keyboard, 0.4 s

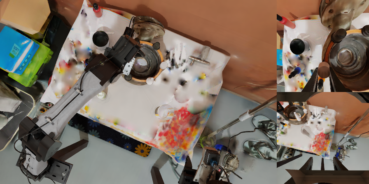R 172 694 -133, 12 80 59, 98 0 -20, 50. L -59 842 214, 6 90 42, 93 11 -36, 25. Camera 972, 1 100 10, 100 -1 0

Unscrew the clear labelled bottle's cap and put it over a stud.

R> x1 L> f7 w1 x6
